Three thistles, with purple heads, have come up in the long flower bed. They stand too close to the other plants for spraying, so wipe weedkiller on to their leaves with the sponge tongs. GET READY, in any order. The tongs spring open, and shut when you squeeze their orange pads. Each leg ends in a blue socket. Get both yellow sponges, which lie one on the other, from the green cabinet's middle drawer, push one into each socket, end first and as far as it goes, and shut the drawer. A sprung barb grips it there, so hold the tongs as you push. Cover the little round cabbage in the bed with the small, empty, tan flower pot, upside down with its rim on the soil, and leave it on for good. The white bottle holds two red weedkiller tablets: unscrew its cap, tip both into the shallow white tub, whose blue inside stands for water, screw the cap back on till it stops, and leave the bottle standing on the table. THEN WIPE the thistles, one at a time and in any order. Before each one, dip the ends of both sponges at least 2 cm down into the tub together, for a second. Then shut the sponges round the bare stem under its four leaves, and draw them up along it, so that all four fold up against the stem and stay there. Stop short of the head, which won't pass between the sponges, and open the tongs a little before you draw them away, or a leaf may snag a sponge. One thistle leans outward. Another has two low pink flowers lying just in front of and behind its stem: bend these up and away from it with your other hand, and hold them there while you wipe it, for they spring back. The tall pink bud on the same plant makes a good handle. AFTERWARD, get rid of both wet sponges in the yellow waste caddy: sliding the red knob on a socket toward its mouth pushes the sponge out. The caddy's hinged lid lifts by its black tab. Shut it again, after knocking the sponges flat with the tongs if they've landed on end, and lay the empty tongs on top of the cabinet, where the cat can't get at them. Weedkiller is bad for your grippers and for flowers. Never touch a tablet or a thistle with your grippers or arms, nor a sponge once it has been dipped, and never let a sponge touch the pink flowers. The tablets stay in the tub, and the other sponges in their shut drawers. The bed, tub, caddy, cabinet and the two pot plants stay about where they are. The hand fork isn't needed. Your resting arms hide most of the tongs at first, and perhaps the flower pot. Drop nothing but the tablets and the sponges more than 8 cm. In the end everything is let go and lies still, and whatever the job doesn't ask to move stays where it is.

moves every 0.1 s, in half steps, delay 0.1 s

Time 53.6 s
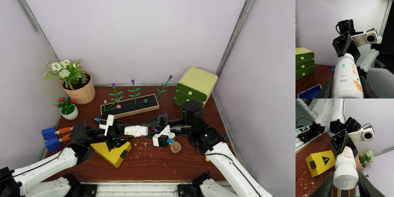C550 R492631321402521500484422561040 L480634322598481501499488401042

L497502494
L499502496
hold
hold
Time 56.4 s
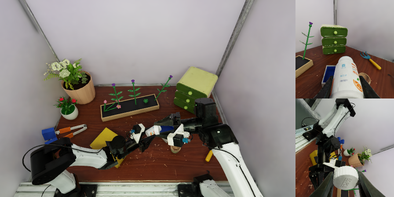C550 R503628320402521501484422561040 L501672341582504557557491419042

L537526553508476509490
L533530552507476510490
L533534555504476513490
L536536552503478514490
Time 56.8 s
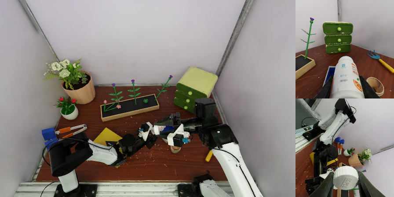C550 R503628320402521501484422561040 L508678348577507564564496423042

L523542539491482522490
L511544526481486532490
L505546520474490536490
L503544514468492539490
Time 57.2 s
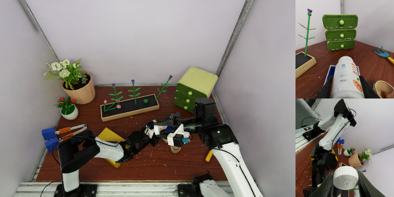C550 R503628320402521501484422561040 L513685353572521566568499426042

L498534513467492537490
L500530511467492537490
L501524513465492539490
L498522513464494540490
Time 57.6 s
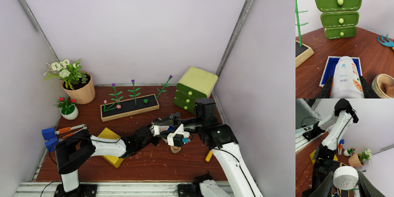C550 R503628320402521501484422561040 L515689354566542562568499427042

L495520515464494540490
L490526515465494542490
L488536514465494544490
L487550510464494546490
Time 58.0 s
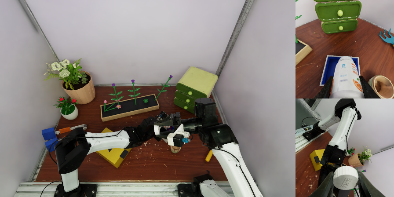C550 R503628320402521501484422561040 L518684357560558554568497427042

L486556508464494546490
L481554507464494546490
L479546504474496536490
L475540499482496528490
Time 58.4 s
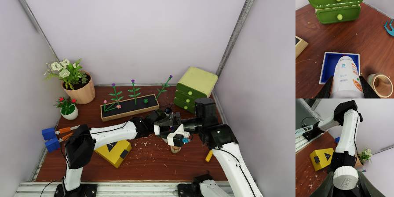C550 R503628320402521501484422561040 L521686358552573545569496427042

L472538497490496521490
L480530502495494515490
L487522510498494513490
L491518511500494508490
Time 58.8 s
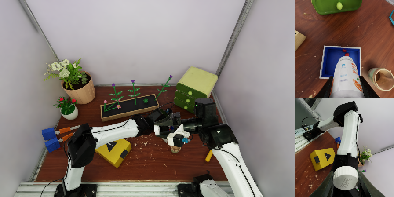C550 R503628320402521501484422561040 L518689357546579540569497427042

L493514510501494507490
L493508510503496506490
L496500510
L498496510
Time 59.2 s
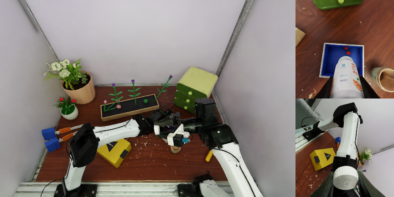C550 R503629320402521501484422561040 L517692357543581541570499428042

L500496506
hold
hold
hold
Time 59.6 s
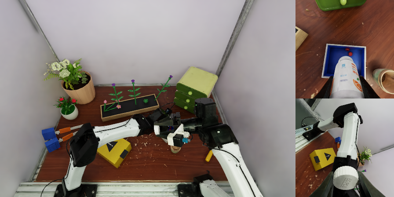C550 R503628320402521501484422560040 L517691358542580542570500429042

hold
L496472493500500492490
L488442487498500483490
L489444486499502484490
L477426475499504467490
L470416465500504453490
L461414454498508443490
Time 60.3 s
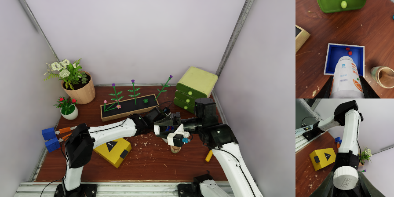C550 R503628320402521501484422560040 L512688355548578541570494429042

L470400457503510434490
L478392457507514429490
L480394453509516428490
L479392449510520430490
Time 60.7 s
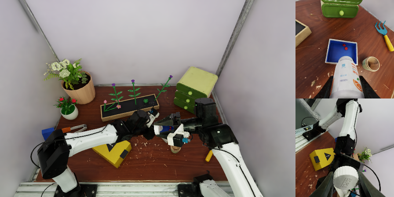C550 R503628320402521501484422560040 L504680350564566540566479428042

L476392449513522430490
L473388446517526431490
L469386444521528433490
L467384440524530435490
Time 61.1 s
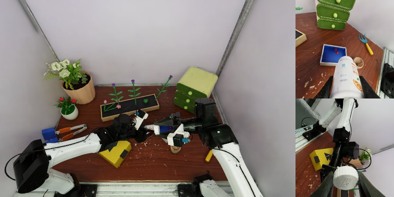C550 R503628320402521501484422560040 L497671344582544537554465423042

L465382437527532438490
L479404449524528452490
L473406446525528457490
L466410441528530457490
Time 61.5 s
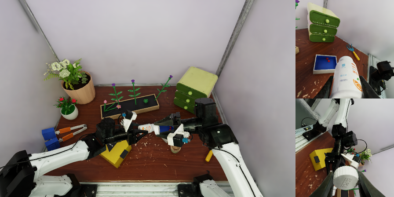C550 R503628320402521501484422560040 L491658338593518531536461415042

L467428445523526467490
L463420441528528465490
L460414435532532464490
L463432441528528471490
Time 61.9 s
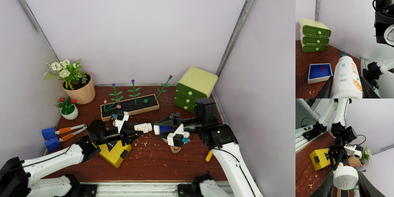C550 R503628320402521501484422560040 L486651334597504524524465410042

R490502501 L460432438530528474490
R483504500 L462436437532528478490
R480506502 L460444438530528479490
R486506508 L470456446526524484490
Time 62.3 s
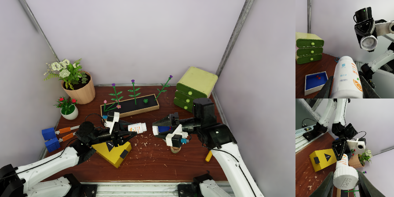C550 R501629320402521499483422560040 L481643329598490515512474404042

R484504510 L479466449523522486490
R480504508 L481470451521520491490
R479506507 L481472454521518491490
R484502507 L483474459517516492490
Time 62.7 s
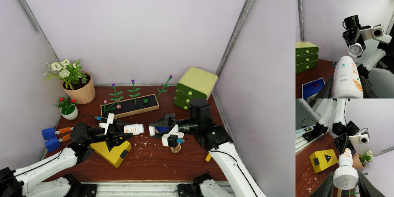C550 R498630320402521499482422560040 L478638325599484506503482402042

R487500510 L494480464513512493490
R486502508 L502486470510510496490
R484504507 L506488475507508496490
R484504507 L510486479507506496490
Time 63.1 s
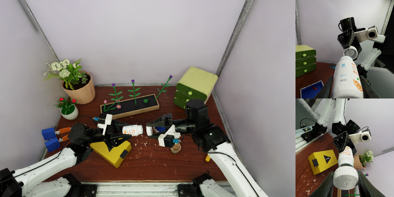C550 R496631320402521499482422560040 L478636324598482502500486401042

R488502508 L512486480507504496490
R493502510 L509484486507502496490
R497502508 L503482489507502496490
R498504507 L500484492507502496490
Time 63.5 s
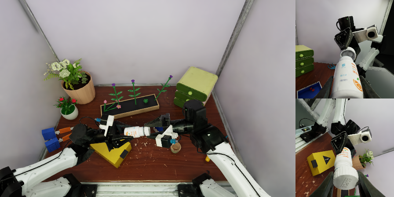C550 R494631320402521500483422560040 L480636322598482501498486401042

R498502504 L499488490506502497490
R498502504 L499488490506502497490
L497488489506502497490
L497488489506502497490
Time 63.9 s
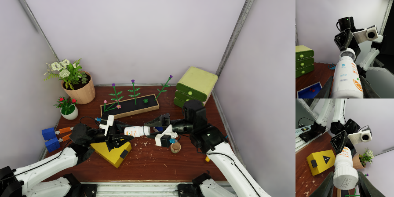C550 R494631321402521501483422561040 L480636322598482500498487401042

L499488490506502497490
L497490491
L497492494
L499496496
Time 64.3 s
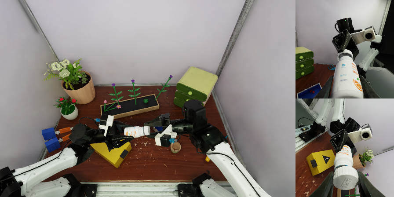C550 R494631321402521501484423561040 L480635321598481500497488401042

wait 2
R500502497
R500502494
R496502496
R493500496
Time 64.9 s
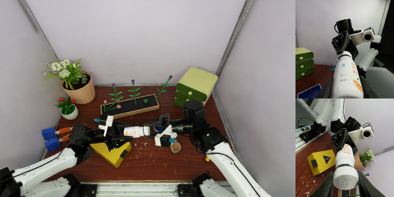C550 R493632321402522500483423562040 L480634321598481499497489401042

R490498496
R490498498
R489500500
R489502503
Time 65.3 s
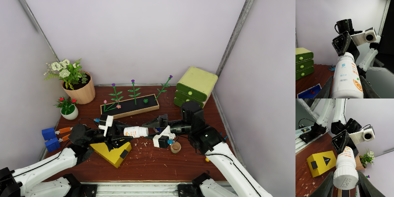C550 R491632320402521500483423561040 L480634321598481499497489401042

R493502504
R497500506
R498502504
R498502504
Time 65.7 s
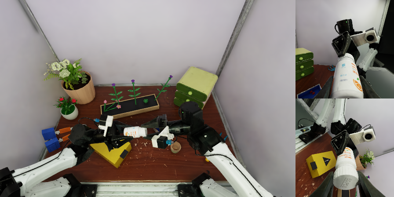C550 R491632320402521500483423561040 L480634321598481499497489401042

R498502504
R498502504
R498502504
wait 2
R499502501470506501505 L500502500528494501505
R497502500441512501500 L503502500558488500500
R497502500416518502500 L503502500583482501500
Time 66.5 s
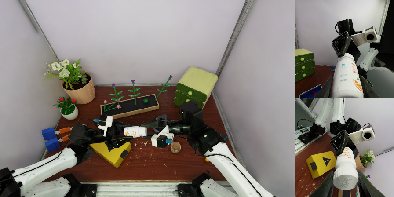C550 R490631320402521501485428568040 L480634321598480500500498400042

R497502500404520501500 L503500500595480501500
R497504500397522502500 L504500499602478500500
R497504500392522500500 L506502500605478500500
R497504497392522500500 L506500497606478501500
